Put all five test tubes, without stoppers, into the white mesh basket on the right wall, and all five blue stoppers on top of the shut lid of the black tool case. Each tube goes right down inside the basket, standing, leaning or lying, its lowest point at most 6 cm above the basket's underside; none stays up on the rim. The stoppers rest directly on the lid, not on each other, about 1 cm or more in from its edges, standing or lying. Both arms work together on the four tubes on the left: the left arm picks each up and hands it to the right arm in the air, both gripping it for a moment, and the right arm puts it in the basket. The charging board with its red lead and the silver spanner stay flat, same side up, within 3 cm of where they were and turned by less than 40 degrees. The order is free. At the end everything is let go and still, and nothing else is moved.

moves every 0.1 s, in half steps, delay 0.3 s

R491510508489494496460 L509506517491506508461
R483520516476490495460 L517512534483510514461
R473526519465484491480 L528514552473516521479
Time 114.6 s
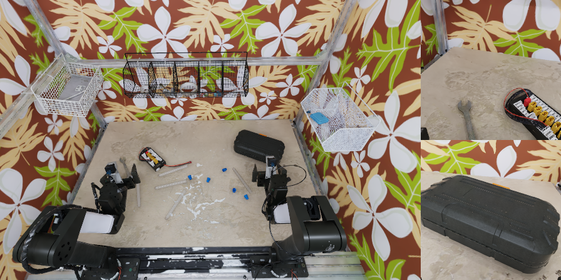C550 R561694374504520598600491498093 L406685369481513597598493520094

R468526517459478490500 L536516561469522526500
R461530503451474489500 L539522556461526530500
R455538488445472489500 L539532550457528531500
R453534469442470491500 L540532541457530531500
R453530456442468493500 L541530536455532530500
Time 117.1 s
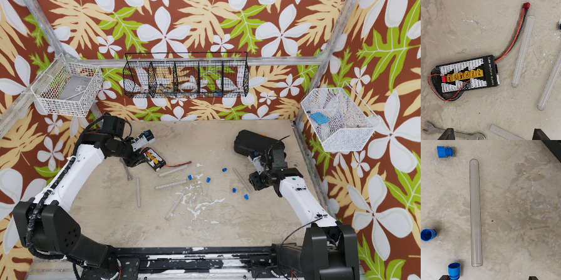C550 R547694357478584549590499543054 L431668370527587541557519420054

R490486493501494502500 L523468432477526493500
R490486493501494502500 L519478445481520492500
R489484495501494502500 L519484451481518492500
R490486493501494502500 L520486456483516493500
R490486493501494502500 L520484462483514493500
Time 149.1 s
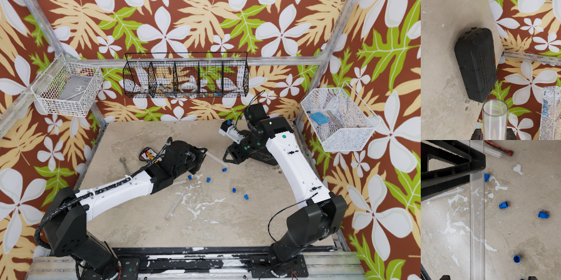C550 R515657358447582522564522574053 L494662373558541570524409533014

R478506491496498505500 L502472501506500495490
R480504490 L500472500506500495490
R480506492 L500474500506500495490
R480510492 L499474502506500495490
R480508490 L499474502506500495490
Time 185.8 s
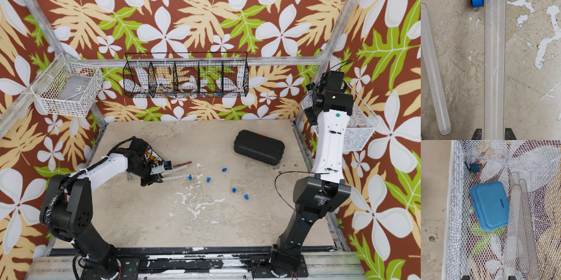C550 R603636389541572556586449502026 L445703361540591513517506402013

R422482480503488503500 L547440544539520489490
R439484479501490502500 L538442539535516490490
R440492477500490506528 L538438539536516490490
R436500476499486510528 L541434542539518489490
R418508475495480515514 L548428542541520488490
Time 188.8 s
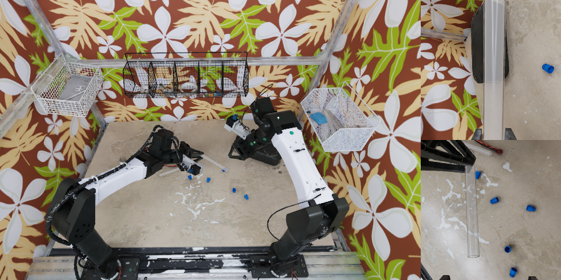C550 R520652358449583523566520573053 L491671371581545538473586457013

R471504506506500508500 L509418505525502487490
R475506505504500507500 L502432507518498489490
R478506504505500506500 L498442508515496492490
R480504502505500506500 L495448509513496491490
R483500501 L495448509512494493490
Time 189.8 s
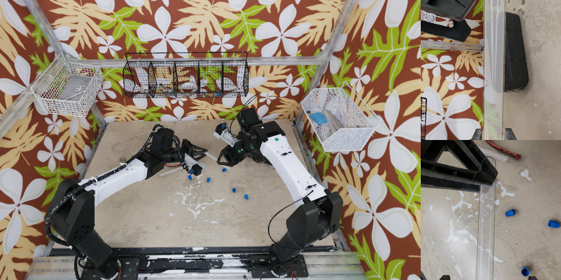C550 R510661358444581520563525574053 L494666371585538537475591466013

R494494498 L497446510513496491490
R495492496 L497446510513494491490
R495494496 L497446510513494491490
R497494497 L497446510513496491490
R497494495 L497446510513494491490
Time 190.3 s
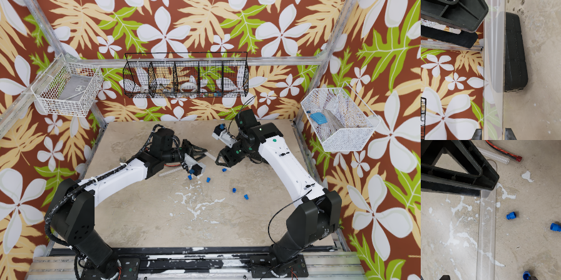C550 R509663359444580521563525574053 L494666371585538537475591466013

R497494495 L497446510513494491490
R497494495 L497446510513496491490
R497494495 L497446510513496491490
R497494495 L497446510513494491490
R497494495 L497446510513494491490
R497494495 L497446510513496491490
R499494496 L497446510513496491490
R501496498 L497446510513494491490
L497446510513494491490
L497446510513494491490
R500500500 L500500500500500500490
hold
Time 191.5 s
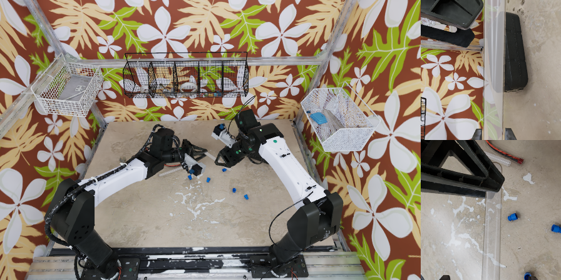C550 R508662358443579521562525574053 L494666371585538537475591466013

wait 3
L498472506507498496490
R499500502 L497448510513496491490
L497446510513496491490
L494430513518494489490
L493418517521492486490
L492412519522490484490
L494420519521492486490
L498442514514494490490
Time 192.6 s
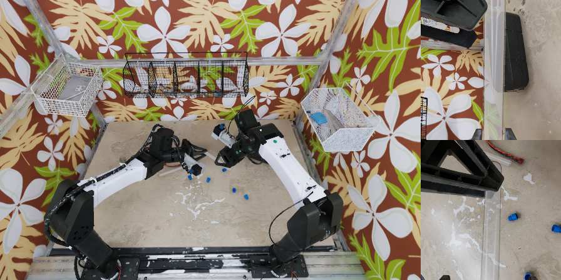C550 R508662358443579521562525574053 L494665370585537538475591467013

L499460510508494494490
L498472508506496495490
L498478508505496497490
L498484508502496499490
L499490504
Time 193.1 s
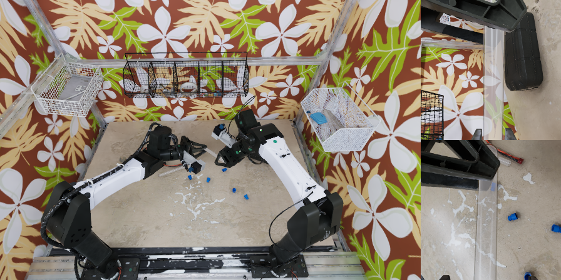C550 R508662358443580522563524574053 L494660371586532540478593471013

L498492506501498498490
L496492507
L498490506
L498490506
L498492506
L498492506
L498490506
L498490506
L498492506
L498490506
L498492506
L498492506
L499492504
L499492504
L498490506
R500502500498500499460 L498492506
R500502500500500500460 L498492506
R500502500500500500466 L498490506
R504502501501502498485 L499490504
R504502501501500498486 L499490504
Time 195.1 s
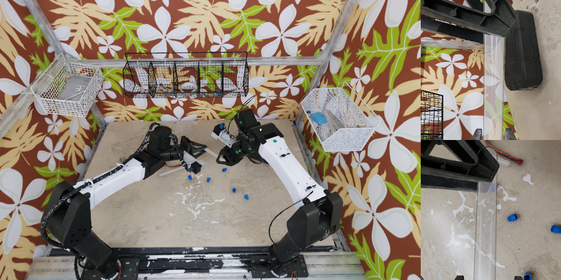C550 R508661358443579521562525574024 L494660371586533540478593471013

R504502501501500498486 L499490504
R504502501501500498486 L499490504
R504502501 L499490504
R504502501 L499490504
R504502501 L499490504
R504502501 L499490502
R504502501 L501490502
R504502501 L501490502
L499490504
L499490504
L499490504
L501490502
L501490502
L501490502
L501490502
L501490502501498498532
L501490502501500498532
L499490504501498498524
R496496499 L499490504
R496496501 L501490502
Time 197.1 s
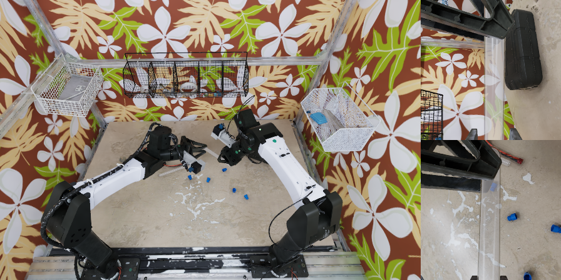C550 R508662358444580521563524574014 L494660371585533540478593470031

R496496501 L499490504
R523494515502504501490 L472486496500498500491
R549492530502506499490 L445480487498496499491
R558490535502506499490 L436476478498496499495
R563486540507510492490 L435492488489492501500
R557482538510512486490 L446518500480488504500
R559478541512516483490 L453542509470486508500
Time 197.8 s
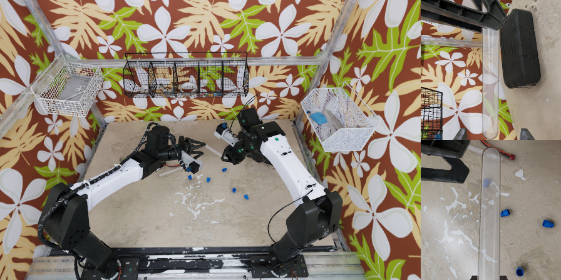C550 R513662361446581523565522573014 L490659371585533541479593469035

R564476543515520479490 L456558514464482508500
R574476546513526477490 L457560518462480507500
R569478542511524478490 L463556520465480506500
R571476541511526478490 L461560524462478507500
R576474538511528476490 L460562528462476509500
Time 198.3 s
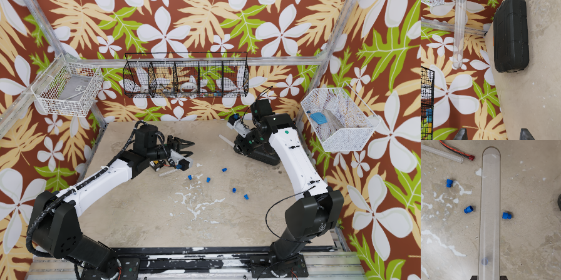C550 R526658370457584534573510567014 L481660371581539544480589458035

R574476533511528478490 L462554528466476508500
R577472530513528479490 L458552527466474508500
R581470529511530476490 L457552524466472508500
R577470528511530478490 L459550525469474507500
R578466526511530478490 L456552522467474506500
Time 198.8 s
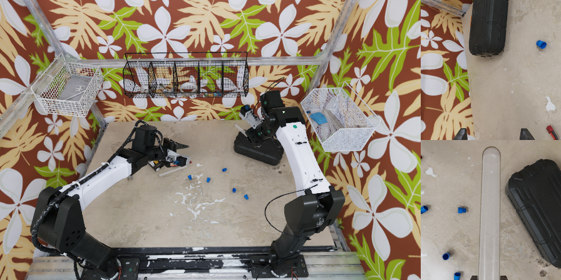C550 R539652377476585546583493555014 L474668374575550543483577439035

R581466521511532478490 L454552521466472508500
R579466516510530480490 L456548520469474507500
R582462513513532479490 L455548516468472509500
R584460511513534479490 L452550513466472508500
R579462510512532481490 L453550511469474507500
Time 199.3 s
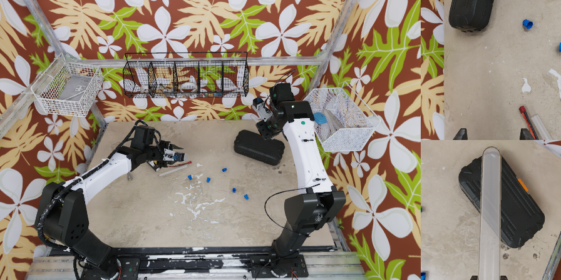C550 R554646382497584555588477541014 L468676377567561543490564424035

R583460509512534481490 L451550510469474507500
R586462506510536480490 L451550508466472508500
R587462504512536481490 L454548507468474509500
R589466502512536483490 L455546505468474509500
R594470502511536485490 L451546502468474509500
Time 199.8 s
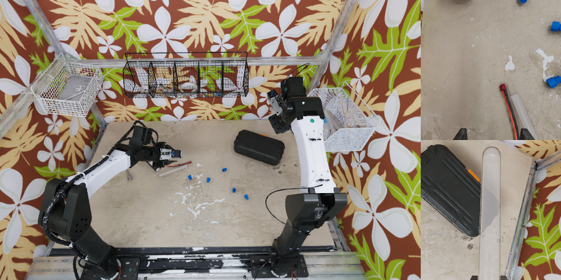C550 R569639384518579559589462524014 L460683378559570540500549413035

R597470505510536486490 L452546500468474509500
R572478505509528490490 L460538500475478507500
R571488507508526494490 L463538497475480507500
R575496508507526496490 L461536496475478507500
R590498513507528496490 L455540497472476508500
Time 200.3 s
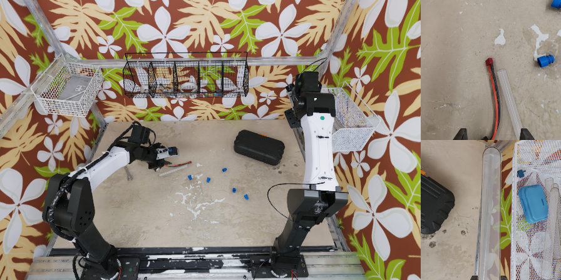C550 R586633384538573557587451504014 L453689378551578535512534407035

R574498510507524496490 L461536496477480508500
R572504512507520498490 L458538493474478509500
R572508512506518500490 L455540490470476508500
R575508515508518500490 L453540490470476510500
R567522514505514506490 L448542486465472510500
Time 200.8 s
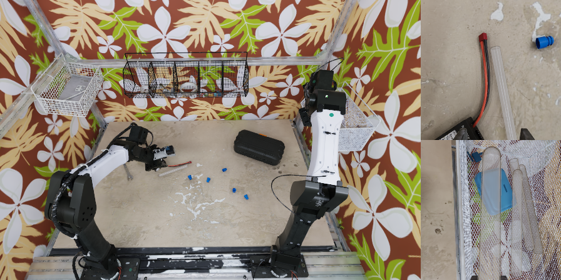C550 R601634385548572550585448493014 L448693378545584530522523405035

R546534514501508511490 L447542482465472510500
R523524515503504511490 L459534483472478508500
R512520514503500511490 L469542484475482507500
R505518512501500511490 L479546485479488506500
R504516507501500511490 L483546488482490505500
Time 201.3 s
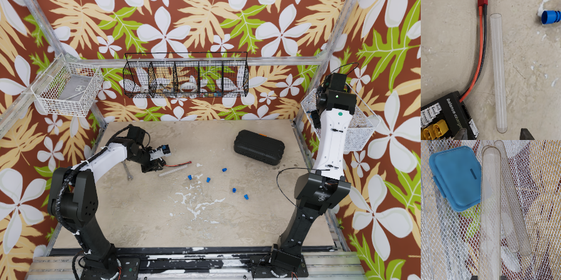C550 R613640384551575543585450486014 L441698376539589523535509407035

R502516507501500509490 L488542490486494504500
R501514504501500509490 L493540489489496503500
R501512504502500507490 L497540491491498503500
R503514505500500506490 L497542491491498503500
R503514505 L499542489491500501500
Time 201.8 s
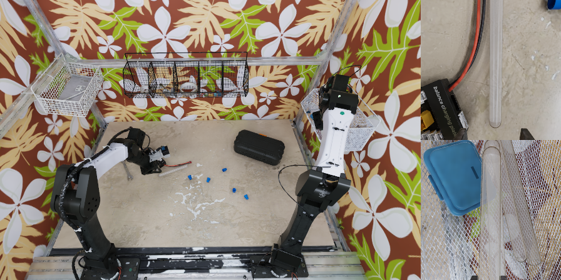C550 R615643385548578541587453487014 L440702376537591518540502408035

R502512507 L502542488491500501500
R500510506 L504540489493502502500
R500510506 L501534490493502502500
R500508506 L499530489493500502500
R500506506 L499526489493500502500
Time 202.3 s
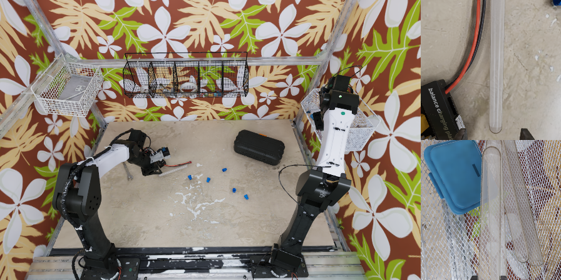C550 R615644385546579541588454487014 L440705376537591518540501409035

R500506506 L498526487491500501500
R500506506 L498526485491500501500
R502506507 L498526485491500501500
R502506507 L498526485491500501500
R502506507 L498526485491500501500
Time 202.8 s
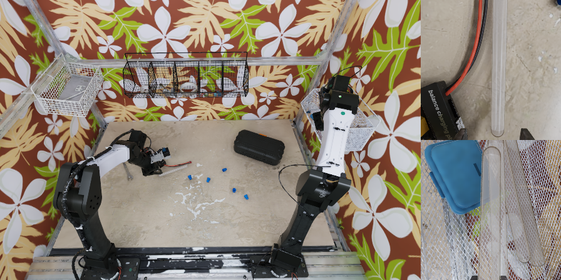C550 R615644385546579541588455488014 L440706376537591518541502409035

R502506507 L498526485491500501500
R502506507 L500522487493502502500
R502506507 L500514494
R502506507 L499504498
R502506507
R502506507
R502506507 L506512502
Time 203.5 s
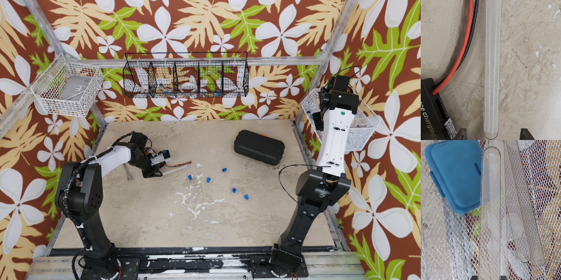C550 R615644385546579540588455488014 L439709375537592515541499409035

R502506507 L509522505
R502506507 L513528506
R500504506 L513528506
R500502506 L511520505
R501498504 L508516509
R501496502 L506512506
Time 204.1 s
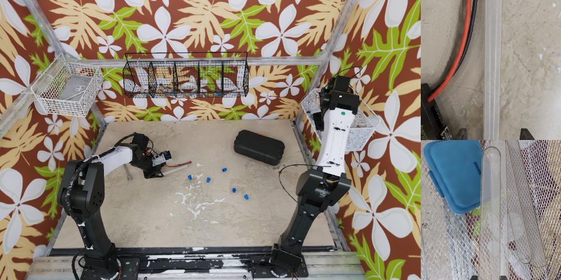C550 R615645385546579540589455488014 L440712375537592514540498408035

R501496502 L506514506
R499496502 L507516504
R501494502 L507514504
R501494502 L504510501
R499494502 L502506501
